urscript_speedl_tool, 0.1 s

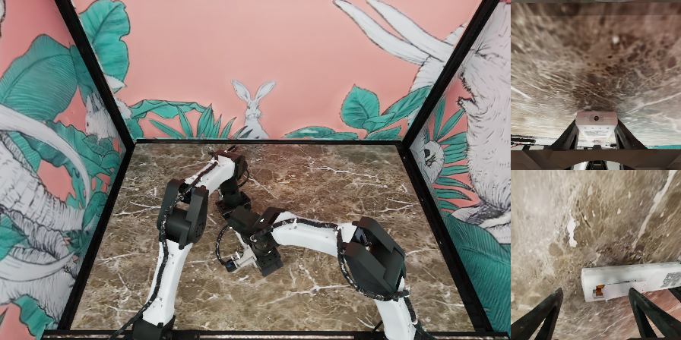R 18 848 347, -6 99 11, -50 -13 86, 89. L -55 864 474, 16 93 -33, 87 3 50, 48. Camera 881, 0 78 63, 100 0 0

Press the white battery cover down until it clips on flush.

speedl(in_tool([0.000, 0.025, -0.005, 0.03, 0.00, 0.00]), a=5) # right
rq_move(7) # right
speedl(in_tool([0.000, 0.000, 0.000, 0.00, 0.00, 0.00]), a=5) # left
rq_move(171) # left
